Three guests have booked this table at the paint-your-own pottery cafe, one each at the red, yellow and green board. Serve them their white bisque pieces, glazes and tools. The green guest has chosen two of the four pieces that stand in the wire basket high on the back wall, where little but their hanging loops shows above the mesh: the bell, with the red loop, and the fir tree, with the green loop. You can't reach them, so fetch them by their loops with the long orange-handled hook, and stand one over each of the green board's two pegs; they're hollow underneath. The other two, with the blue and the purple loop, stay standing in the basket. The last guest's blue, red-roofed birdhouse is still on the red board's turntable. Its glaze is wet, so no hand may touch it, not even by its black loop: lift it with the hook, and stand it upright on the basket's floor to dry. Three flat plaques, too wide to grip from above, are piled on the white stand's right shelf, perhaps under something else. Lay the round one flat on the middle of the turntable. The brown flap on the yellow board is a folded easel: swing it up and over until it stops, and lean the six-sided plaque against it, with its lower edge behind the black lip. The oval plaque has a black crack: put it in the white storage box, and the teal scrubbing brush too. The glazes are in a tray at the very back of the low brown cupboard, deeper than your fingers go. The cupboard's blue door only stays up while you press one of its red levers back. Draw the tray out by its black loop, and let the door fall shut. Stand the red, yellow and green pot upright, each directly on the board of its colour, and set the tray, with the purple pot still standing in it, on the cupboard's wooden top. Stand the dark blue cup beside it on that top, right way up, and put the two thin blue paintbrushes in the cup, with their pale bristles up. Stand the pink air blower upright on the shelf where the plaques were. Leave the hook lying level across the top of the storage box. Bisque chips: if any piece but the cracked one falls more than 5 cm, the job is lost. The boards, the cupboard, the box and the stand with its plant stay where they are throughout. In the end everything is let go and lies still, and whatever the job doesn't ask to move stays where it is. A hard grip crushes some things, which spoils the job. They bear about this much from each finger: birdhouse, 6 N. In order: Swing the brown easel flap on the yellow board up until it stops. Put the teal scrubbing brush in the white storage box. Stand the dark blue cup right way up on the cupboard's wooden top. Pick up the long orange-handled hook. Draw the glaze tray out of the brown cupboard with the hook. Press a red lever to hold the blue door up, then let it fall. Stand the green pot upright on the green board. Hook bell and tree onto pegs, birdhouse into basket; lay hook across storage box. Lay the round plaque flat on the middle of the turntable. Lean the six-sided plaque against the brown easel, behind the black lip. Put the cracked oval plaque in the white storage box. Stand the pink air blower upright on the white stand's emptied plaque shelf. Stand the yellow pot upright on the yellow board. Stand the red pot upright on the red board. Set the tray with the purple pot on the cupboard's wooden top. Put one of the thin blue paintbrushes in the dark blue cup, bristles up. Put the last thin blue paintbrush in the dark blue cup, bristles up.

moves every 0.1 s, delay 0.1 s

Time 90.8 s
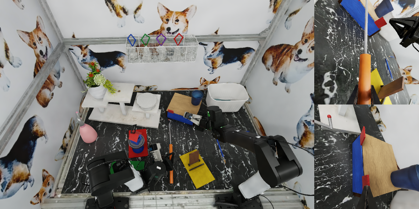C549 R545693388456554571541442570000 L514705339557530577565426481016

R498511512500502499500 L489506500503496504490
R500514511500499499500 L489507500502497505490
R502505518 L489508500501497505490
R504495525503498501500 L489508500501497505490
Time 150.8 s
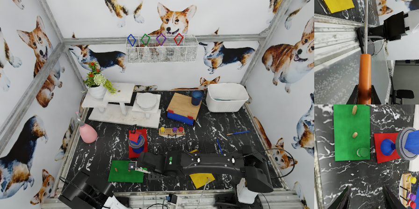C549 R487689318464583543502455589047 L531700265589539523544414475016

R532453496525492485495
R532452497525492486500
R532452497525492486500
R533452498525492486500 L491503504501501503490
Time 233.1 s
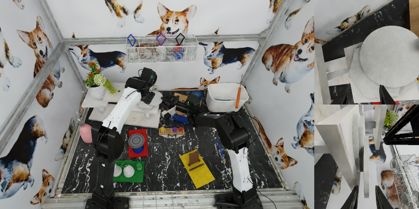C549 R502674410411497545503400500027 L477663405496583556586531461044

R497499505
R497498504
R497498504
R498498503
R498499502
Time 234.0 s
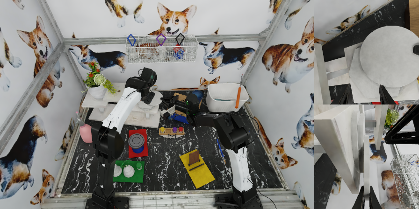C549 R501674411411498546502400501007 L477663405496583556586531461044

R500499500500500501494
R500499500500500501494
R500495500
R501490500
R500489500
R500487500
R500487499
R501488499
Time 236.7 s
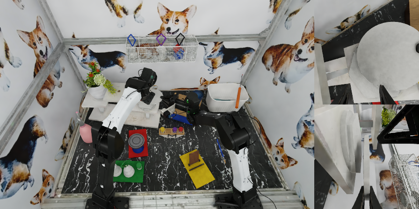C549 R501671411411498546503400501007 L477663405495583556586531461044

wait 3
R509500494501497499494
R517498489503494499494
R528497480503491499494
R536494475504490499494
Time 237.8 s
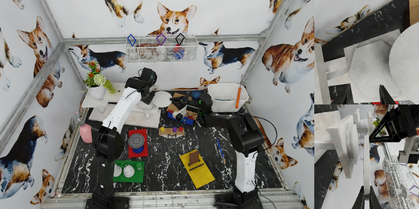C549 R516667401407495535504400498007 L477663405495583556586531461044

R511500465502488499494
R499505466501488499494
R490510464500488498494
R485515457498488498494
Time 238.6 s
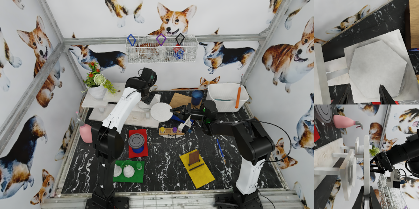C549 R511665380401494513505400494007 L477663405495583556586531461044

R475525480496493497494
R474530484495494496494
R472535488495494496494
R465539486494493496494
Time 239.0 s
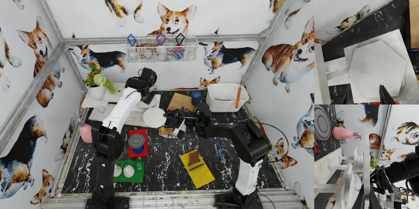C549 R503666373400494505506400493007 L477663405495583556586531461044

R471533490495494496494
R472530491496494496494
R471530492497494496494
R465537489496493496494
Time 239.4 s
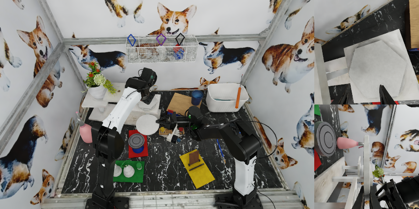C549 R492671367400495496505400495007 L477663405495583556586531461044

R472537489496494495494
R475540488496493495494
R477538490496492495494
R479537492496492496494
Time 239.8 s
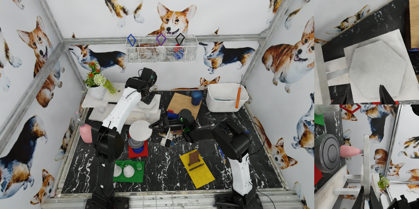C549 R483677363401496488504400497007 L477663405495583556586531461044

R482541491496493495494
R487541492497494496494
R491535496497495496494
R495533498498496497494
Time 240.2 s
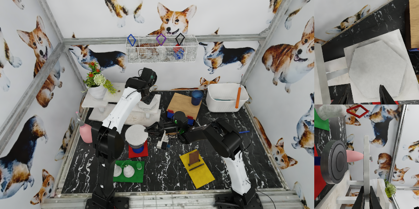C549 R479683361401498483503400499007 L477663405495583556586531461044

R497532498497497497494
R498529498498498497494
R499530497497498496494
R499529497497498496494
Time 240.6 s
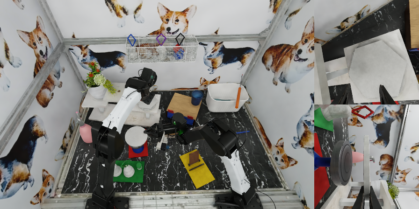C549 R478686361402498482503400498007 L477663405495583556586531461044

R499528497497498496494
R499531497496498496494
R499531498496498496494
R499530497496498496494
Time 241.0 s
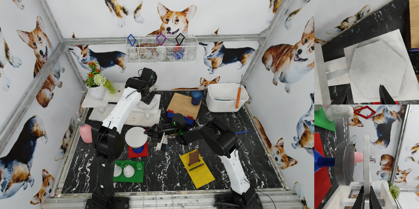C549 R478688361402498482503400498007 L477663405495583556586531461044

R499527497496499496494
R499523497497499496494
R499523498497499496494
R499523497496499496494
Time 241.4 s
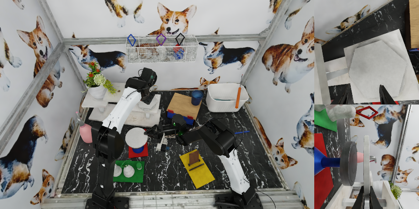C549 R478689361402498482503400498007 L477663405495583556586531461044

R499522498496499496494
R499520498496499497494
R500513500497500497536
R500504501498500498536
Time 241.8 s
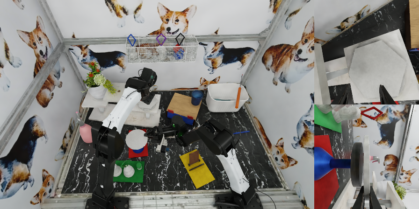C549 R478694361402500481500400501012 L477663405495583556586531461044

R500499501499500499525
hold
hold
hold
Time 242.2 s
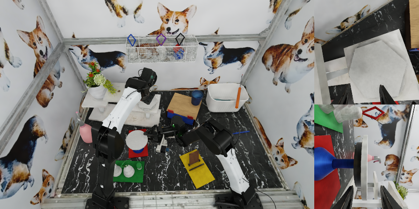C549 R478694361402500481500400501042 L477663405495583556586531461044

R507499501 L500497501502495498500
R513497501500499500500 L499495503505491496500
R518495502 L500495502507487494500
R521493503 L501496500508484492500
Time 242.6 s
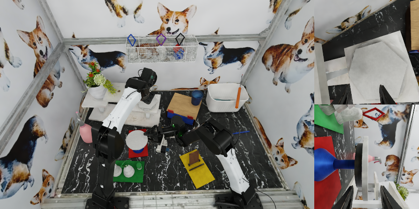C549 R478695360402500480499400502042 L476664406495582557588530464044

R521491503 L499491499509482491500
R518487502 L500483499512482489500
R514485501502500501500 L499476498514481489500
R512486501 L498474498515481488500
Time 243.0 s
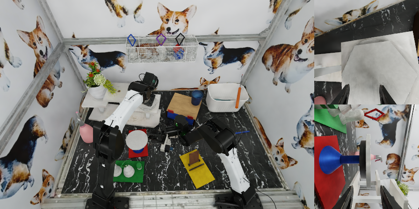C549 R483696362402501480498400503042 L476670406491582557594526478044

R514486504500502500500 L497475498515480488500
R517487508498502499500 L497478498514480488500
R523482517498504499500 L497480498513482490500
R527477524498505499500 L497480498512484491500
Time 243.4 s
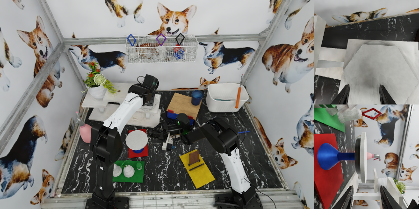C549 R486693364402501482498400503042 L475670405487577562599517499044

R528473527499506499500 L497480498512485491500
R529472529500506500491 L497479498512486492500
R528472530500505500492 L496478497511486492500
R529473531500506501495 L496479497511487492500
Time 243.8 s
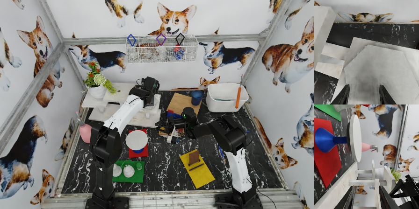C549 R494688373401501489498400504036 L474671405484575564599512511044

R521479522500504501500 L497479496510490494500
R521481522499504501494 L496480496510490494500
R522481526499504500494 L497480496510489494500
R526480532498505500500 L496480496510488493500
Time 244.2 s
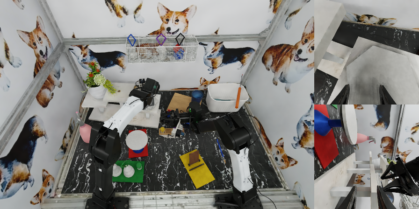C549 R501683383400501494499400504029 L473672405482573566598505521044

R522484525498505500500 L497480496509490495500
R522487526498505500500 L494481496510489494500
R522489527498505501500 L493481497510488494500
R521488529498505501500 L492482496510488494500
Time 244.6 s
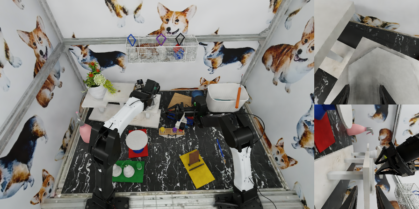C549 R508678392400500501500400502029 L472673405479571567595500530044

R523493533497506501500 L488483498510487493500
R523501535495507500500 L484487498510486493500
R518507533495507500500 L485489499509488494500
R515508531495507500500 L487490500509491495500
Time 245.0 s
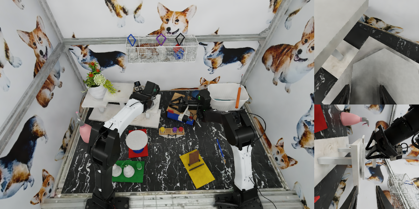C549 R514674401400498506502400499029 L471674404477570568592494538044

R509508526496507500500 L489494500506493497500
R505508522496506501500 L491498499504495499500
R500508515496504501500 L492502498502496500500
R496507509497503500500 L494506497501497501500
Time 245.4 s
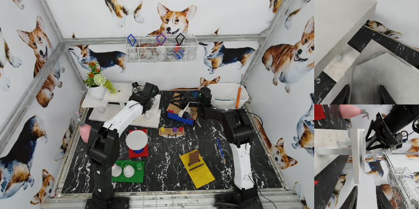C549 R515674408401498510502400499029 L470674405477567571590488541044

R498505506497502500500 L494509495499497502500
R500504505498502500500 L494511493497498502500
R500504504 L493512491496498503500
R500505504497502500500 L493512490496498503500
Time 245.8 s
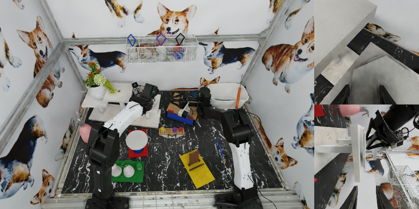C549 R515675409401497511503400499029 L470675407476564573590485542044

R500506504497502500500 L498511490495498504500
R500506504497502500500 L503510489494499504500
R500505503 L507510491493499504500
R500504502 L510509494494498504500
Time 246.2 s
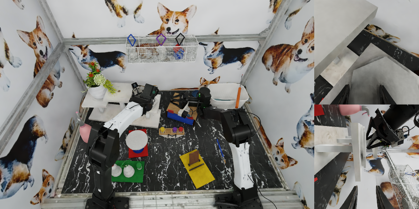C549 R515675409401498512502400500029 L470675407476564573589485543044

L514509495494499504500
L517510495494500503500
L519510495494500503500
L520510495494501502500
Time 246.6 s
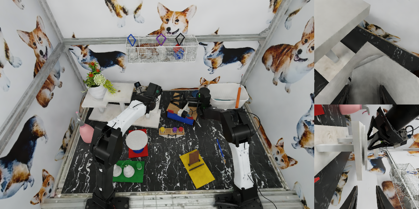C549 R515676410401498513503400502029 L473675408474564572589487544044

L520511495495501502500
L519511495495501501500
L516510496495501501500
L514509498495501501500
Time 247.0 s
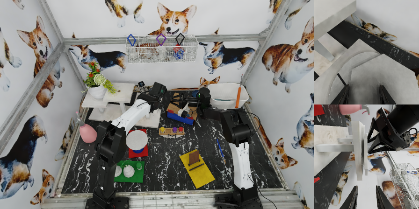C549 R515676410401498513503400502029 L479675409474564572589487544044

L511509495495501502500
L509509493496501502500
L505505490495501502500
L502501489494501502500
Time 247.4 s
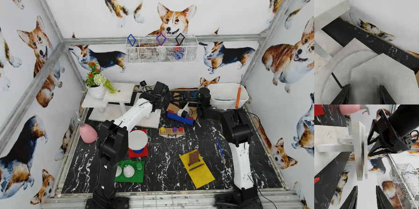C549 R515676410401498513503400502028 L480675409474564572589487544044

L498494488494501502500
L496486489495501502500
L496482491496504502500
L497477494497506503500
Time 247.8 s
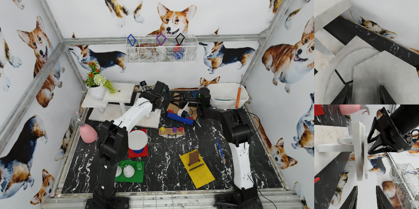C549 R515676410401498513503400502028 L480674408474567570589490544044

L498480494496511505500
L497480494495514507500
L495481493493518509500
L494478492493520511500
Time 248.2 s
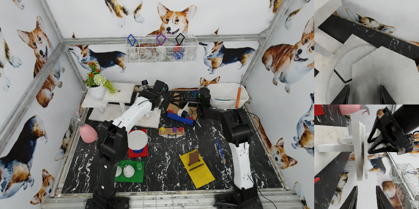C549 R515676410401498513503400502028 L480674407477570568594496535044

L494476491493522512500
L495473491493523512500
L495473491493524512500
L495472491493525512500
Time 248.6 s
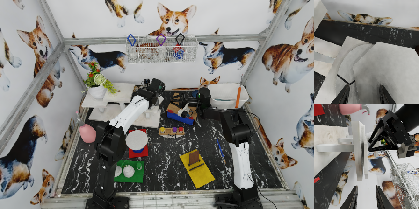C549 R515676410401498513503400502028 L479673407483574565598509515044

L495474491493525512500
L496476491492525512500
L496475491492524511500
L496477491492524511500
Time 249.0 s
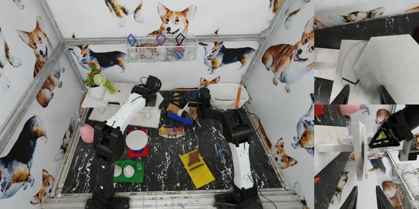C549 R515676410401498513503400502028 L478671406489579561597521491044

L496482492493522510500
L496488492492520510500
L497491494494516509500
L498492496495513507500
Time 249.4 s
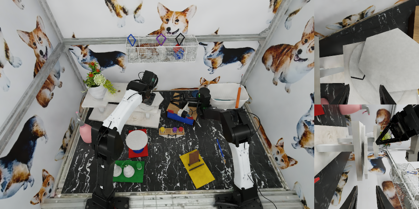C549 R515676410401498513503400502028 L477665405494581558591528470044

L498495497496509505500
L498496499498505504500
L498496499499503502500
L498496499
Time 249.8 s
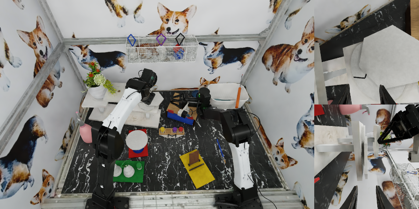C549 R515676410401498513503400502028 L477664405495583556587531462044

L499495499
L499495499
L498495499
L498496500
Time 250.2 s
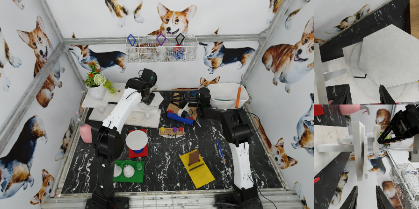C549 R515676410401498513503400502028 L477664405495583556586531461044

L499497500
hold
hold
hold
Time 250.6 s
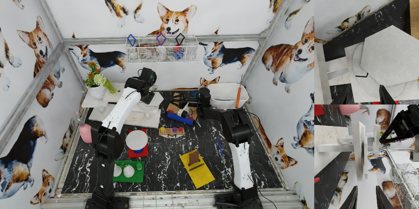C549 R515676410401498513503400502028 L476663405495582556587531461044

hold
hold
hold
hold
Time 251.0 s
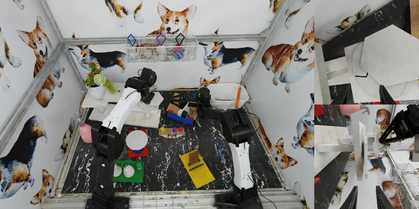C549 R515676410401498513503400502028 L476663405495583556586531461044

hold
R499498503501505500500
R498495507502510501500
R495495506502515501500
R493492504502518501500
R486489503501514501500
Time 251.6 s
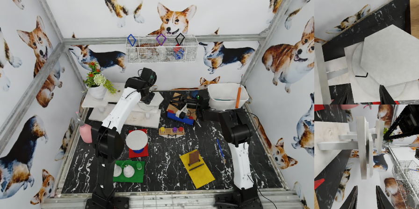C549 R513682410403500523502400505028 L476663405495583556586531461044

R480482505503510501500
R479474508505506502500
R480473510505504502500
R488476511504504502500
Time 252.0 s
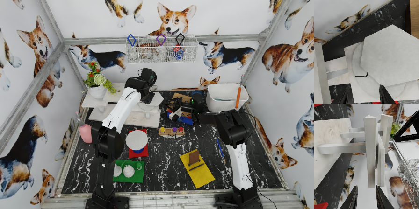C549 R506681410404500528502400504028 L476663405495583556586531461044

R491483510503503501500
R492491508
R493493507
R493494506
